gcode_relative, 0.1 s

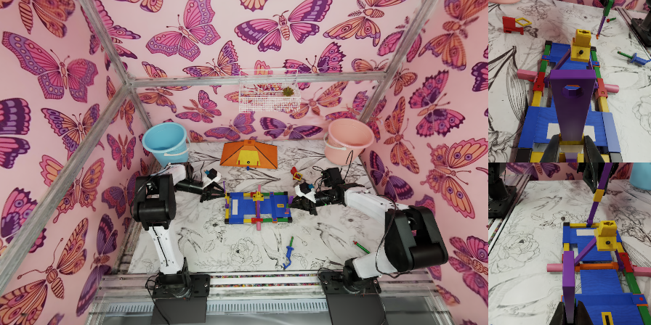R 252 -112 147, 2 92 -39, 100 -2 0, 8. L 327 163 117, -5 -92 -38, -99 0 15, 18. Camera -118 65 872, 63 0 -78, -2 -100 -2

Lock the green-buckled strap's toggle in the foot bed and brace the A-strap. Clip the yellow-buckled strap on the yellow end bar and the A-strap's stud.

T1 G91 G1 X0.0 Y0.0 Z0.0 A0.0 B0.0 C0.0 S0.0
T2 G91 G1 X-1.8 Y0.4 Z0.3 A0.0 B-0.9 C0.0 S3.2
